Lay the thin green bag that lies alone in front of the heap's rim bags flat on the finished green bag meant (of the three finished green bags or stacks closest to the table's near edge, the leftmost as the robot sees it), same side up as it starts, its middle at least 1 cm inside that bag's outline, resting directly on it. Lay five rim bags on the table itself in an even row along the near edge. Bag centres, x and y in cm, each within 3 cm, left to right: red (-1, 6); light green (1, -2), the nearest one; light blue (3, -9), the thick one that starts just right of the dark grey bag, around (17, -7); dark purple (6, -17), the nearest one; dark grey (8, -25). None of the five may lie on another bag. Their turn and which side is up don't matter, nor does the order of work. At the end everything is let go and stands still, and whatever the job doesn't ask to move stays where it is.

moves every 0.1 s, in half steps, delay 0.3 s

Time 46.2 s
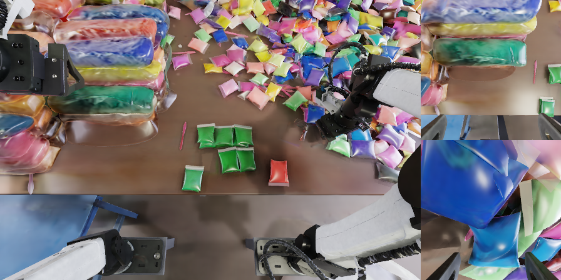C565 R593636318526596509590473535066 L433564304495587550600506501094

R505494507502502500460
R503496505502500500464
R500498500500500500467
R500500498500500500467
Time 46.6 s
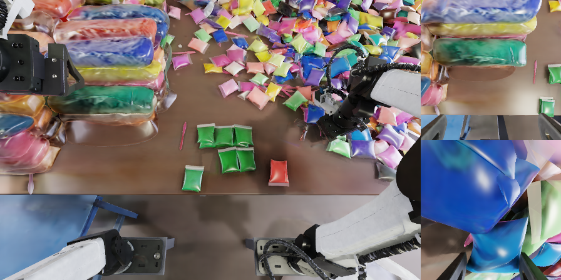C565 R593637319526596508590473535053 L433564304495587550600506501094

R500500498500500500467
hold
R502490490496500501490
R501480484493500503490
R502460474497502506490
R498444463498502510490
R485446433503506521490
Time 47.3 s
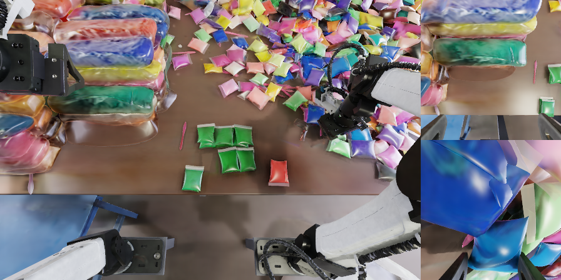C565 R594637319526596508590473534051 L433564304495587550600506501094

R470448414507510532490
R451466380509518542490
R432496349503522553490
R423514350504524549490
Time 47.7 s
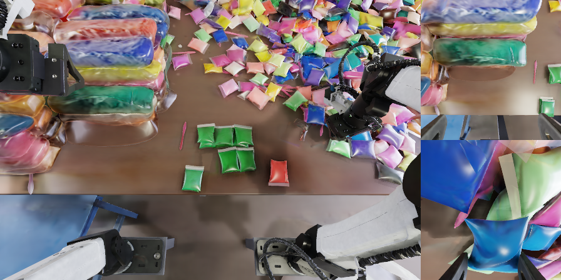C565 R597632315524597508592475529051 L433564304495587550600506501094

R423516366512522540490
R432526408512514528490
R443538438511508522490
R458540475505500517490
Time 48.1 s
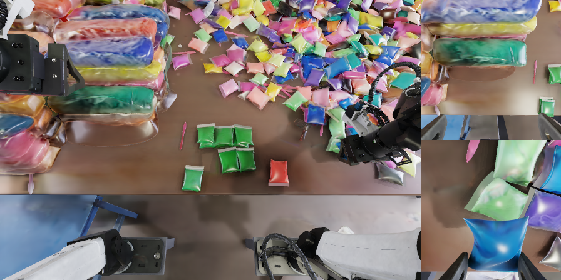C565 R594630294509599509599490512051 L433564304495587550600506501094

R469536491501498516490
R481522505504496511490
R481522505505496509490
R481518503505496509490
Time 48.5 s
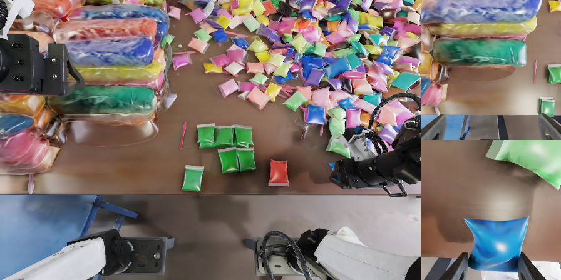C565 R587635283501600509600499504051 L433564304495587550600506501094

R480518501505496509490
R476518498504496511490
R474518496502496511490
R475516494502496511490
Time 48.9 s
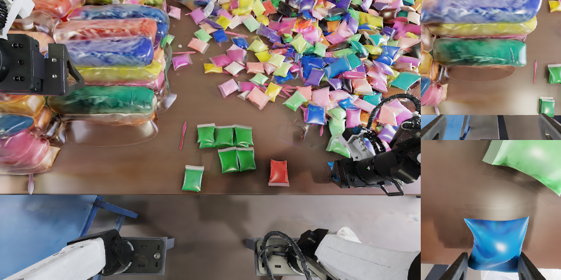C565 R588637284500600509600499504051 L433564304495587550600506501094

R475516494502496511490
R475514494502496511514
R475514494502496511513
R475514494502496511512
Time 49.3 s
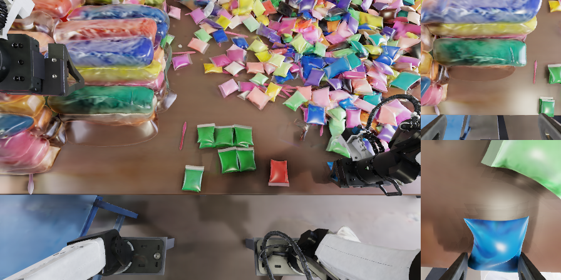C565 R588637284500600510600499504051 L433564304495587550600506501094

R475514494502496511500
R479510494503496509500
R488504500501496504500
R494500501
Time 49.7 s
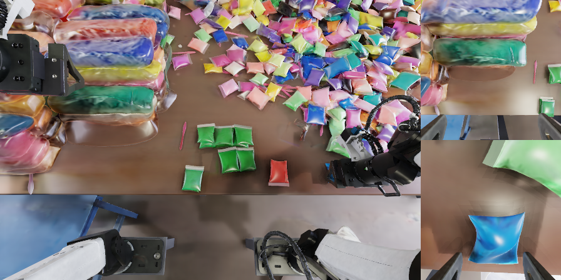C565 R587638284499599510600500504063 L433564304495587550600506501094

hold
hold
hold
hold
